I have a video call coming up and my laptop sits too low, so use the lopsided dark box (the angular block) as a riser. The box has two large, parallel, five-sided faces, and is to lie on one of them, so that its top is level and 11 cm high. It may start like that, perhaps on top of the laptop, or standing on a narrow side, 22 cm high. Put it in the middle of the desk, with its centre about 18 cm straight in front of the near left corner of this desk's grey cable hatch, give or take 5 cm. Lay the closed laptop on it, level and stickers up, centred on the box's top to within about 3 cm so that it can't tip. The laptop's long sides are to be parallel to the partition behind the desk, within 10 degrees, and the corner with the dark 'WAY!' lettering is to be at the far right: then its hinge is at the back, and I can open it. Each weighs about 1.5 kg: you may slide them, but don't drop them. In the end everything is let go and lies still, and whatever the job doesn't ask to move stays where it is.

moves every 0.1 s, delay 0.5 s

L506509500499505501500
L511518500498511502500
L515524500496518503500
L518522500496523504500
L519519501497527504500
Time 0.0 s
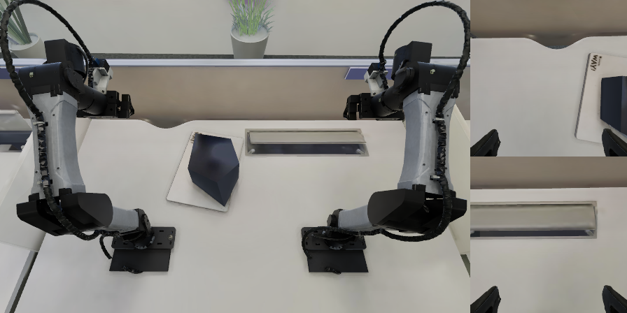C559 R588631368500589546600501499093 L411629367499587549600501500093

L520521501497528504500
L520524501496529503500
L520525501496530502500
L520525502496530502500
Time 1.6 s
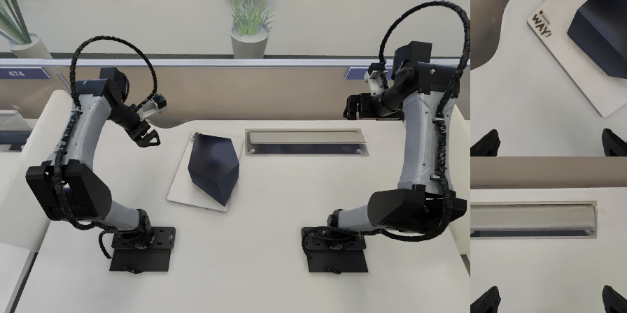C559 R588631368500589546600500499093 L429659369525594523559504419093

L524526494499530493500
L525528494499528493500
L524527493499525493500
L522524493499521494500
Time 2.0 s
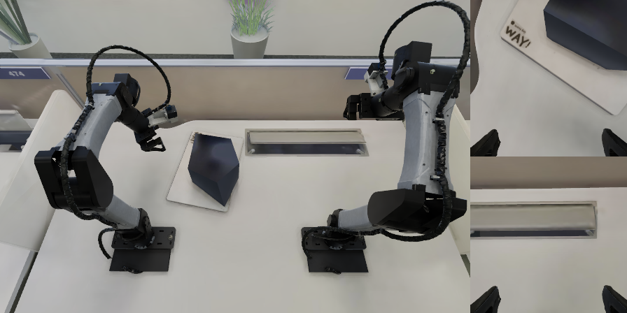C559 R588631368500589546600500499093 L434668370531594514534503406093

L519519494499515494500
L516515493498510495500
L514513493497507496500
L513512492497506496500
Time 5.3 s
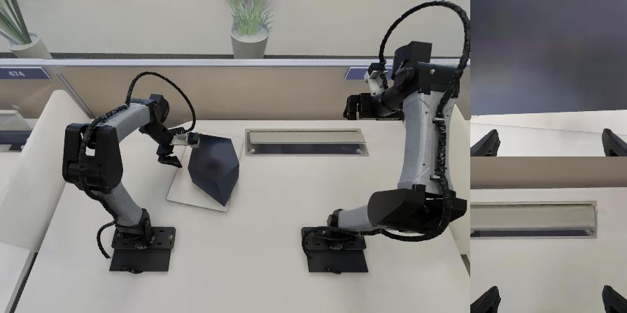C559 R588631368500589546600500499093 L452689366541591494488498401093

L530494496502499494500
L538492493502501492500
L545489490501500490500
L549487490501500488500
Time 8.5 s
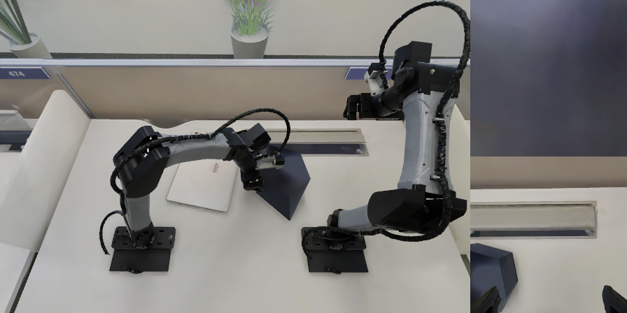C559 R588631368500589546600500499093 L521691346541591500509496400093

L531486512507496492500
L519491512506496494500
L514493512506497496500
L509495512505497497500
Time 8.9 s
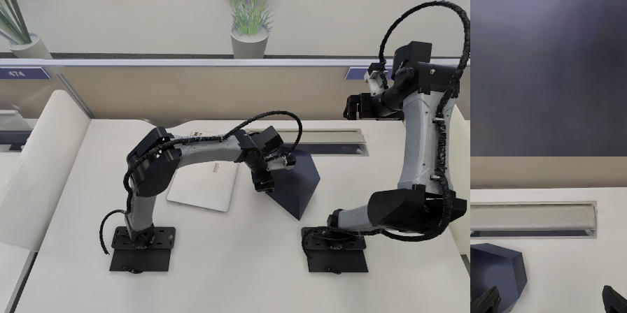C559 R588631368500589546600500499093 L529691346542591501512496401093

L506496512505496498500
L503498512505496499500
L500499512505496500500
L498500512505496501500
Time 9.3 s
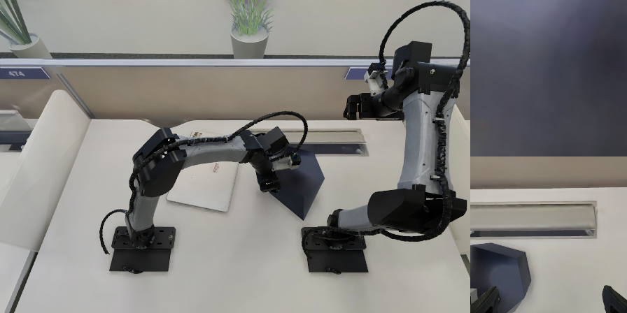C559 R588631368500589546600500499093 L531690345541591502514496401093

L496501511504496501500
L494501509504497502500
L494501509504497501500
L496499510504497501500
L499497511505497499500
L501495512505497498500
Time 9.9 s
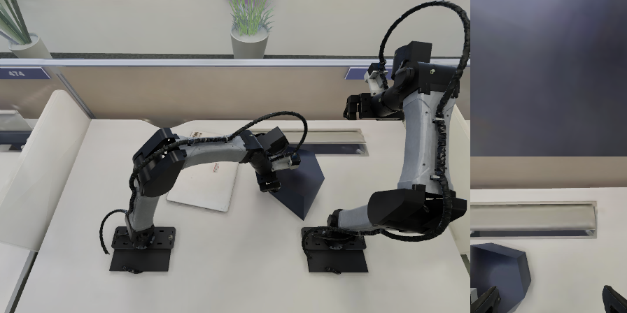C559 R588631368500589546600500499093 L530691346540592503514497401093

L502494512505497498500
L503493512505497498500
L503493512505497497500
L504493510504498497500
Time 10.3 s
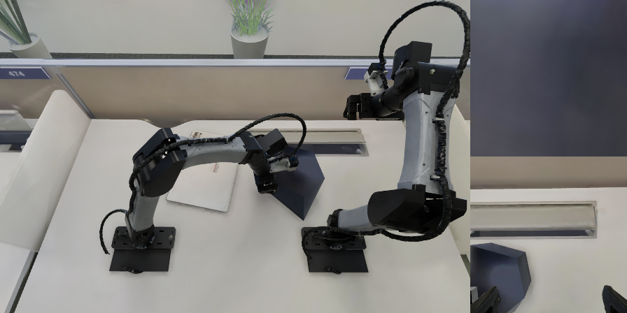C559 R588631368500589546600500499093 L528693345537593502515496401093

L504493506503499497500
L503494503
L502495501
L502495501
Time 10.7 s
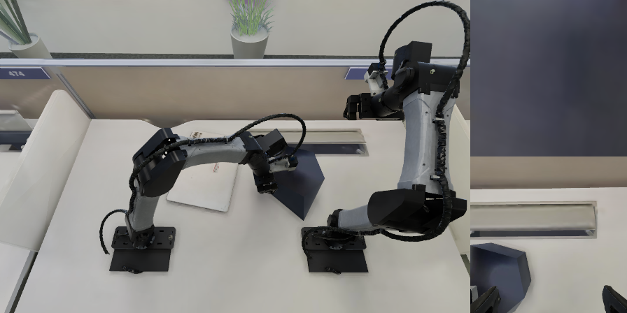C559 R588631368500589546600500499093 L528693346537593504516498401093

L502496501
L502497501
L502498500
L502499500
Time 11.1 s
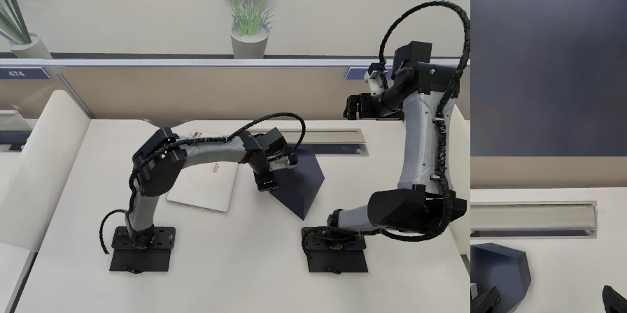C559 R588631368500589546600500499093 L528692348538592506517500401093

L502499500
L502499500
L502499500
L502499500
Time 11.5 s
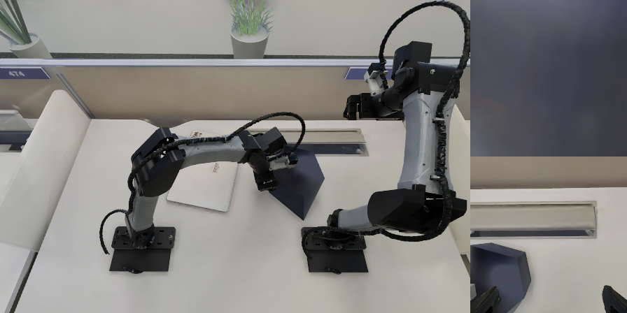C559 R588631368500589546600500499093 L528691348539592507517500401093

L502499500
L502499501
L502499501
L502499500
L488499502499497500500
L474499504497494501500
L460500506495490503500
L451503505492488506500
L449509500490488508500
L448513495488488509500
L445514493486488510500
L443513492485487510500
L456512490487491509500
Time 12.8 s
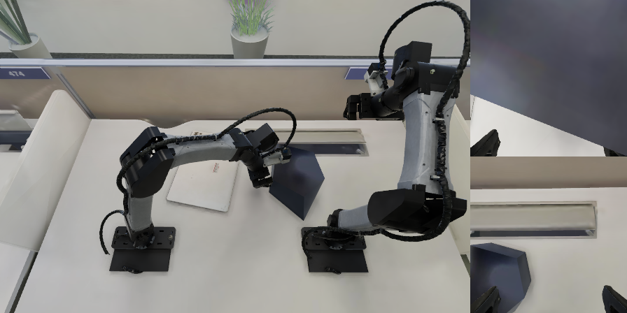C559 R588631368500589546600500499093 L520688352540591511526500403093

L456512487487490509500
L454513485486489509500
L446514486484487510500
L443512485484485509500
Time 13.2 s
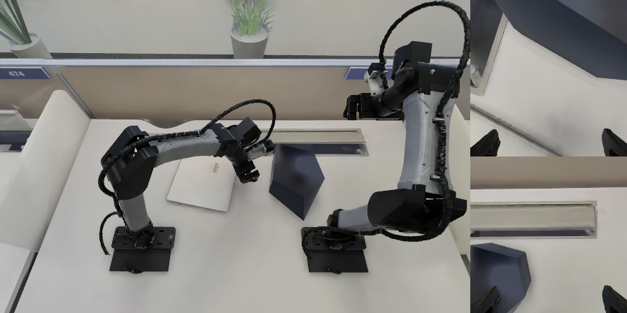C559 R588631368500589546600500499093 L506688355537592511539495408093

L444512481483485509500
L447512477483487508500
L448511474482486508500
L447511472482485508500
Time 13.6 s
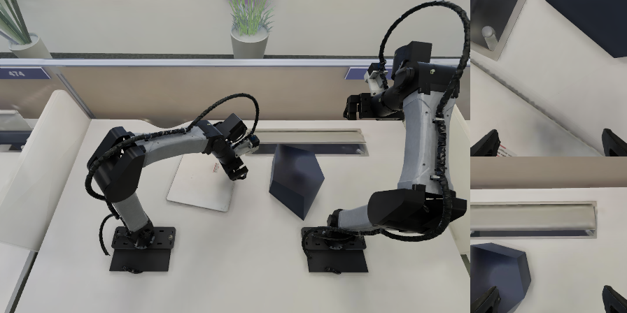C559 R588631368500589546600500499093 L493688356533594510553491415093

L450511470482486507500
L451511466482485507500
L452510463481485506500
L457510464482486506500
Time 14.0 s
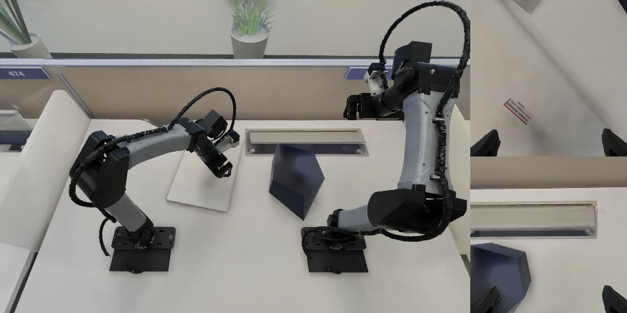C559 R588631368500589546600500499093 L480688356530595508564487425093

L457509462481484505500
L456510460480483504500
L463510462481486504500
L466509462482486504500
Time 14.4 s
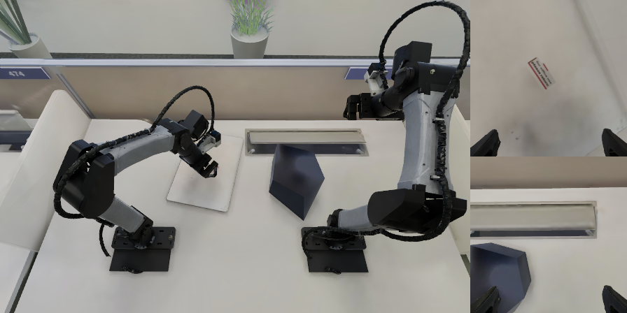C559 R588631368500589546600500499093 L467689353527596506576483438093

L472509463483487503500
L472510464483487502500
L478509467484490502500
L483510469485492502500
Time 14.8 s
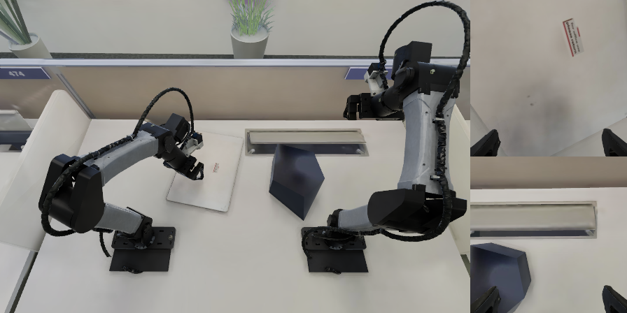C559 R588631368500589546600500499093 L454689348525597505587479455093

L486511470486494501500
L487512470486494501500
L488511472487495501500
L490511473487496501500
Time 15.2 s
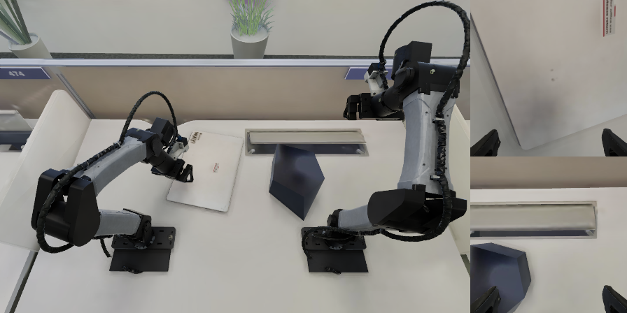C559 R588631368500589546600500499093 L446690344525597504592478468093

L491510474488496500500
L491510475488496500500
L493509476489497500500
L496508478489499500500
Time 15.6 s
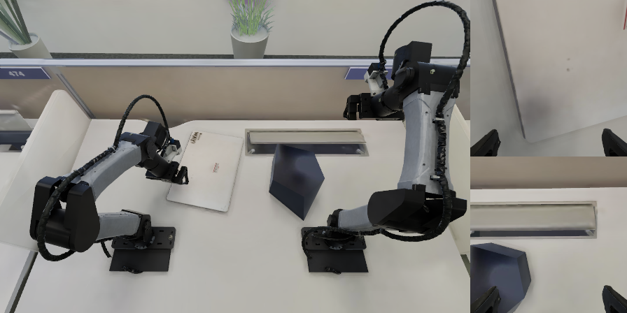C559 R588631368500589546600500499093 L443692342524597504594477475093

L498507479489500500500
L498506480489500500500
L498506480489500500500
L499506479489500500500
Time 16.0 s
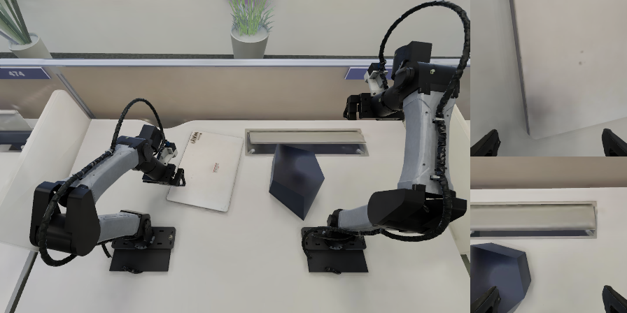C559 R588631368500589546600500499093 L440693340524597504595477480093

L499506480489500500500
L499505483491500500500
L499503488493500500500
L499501493496500500500
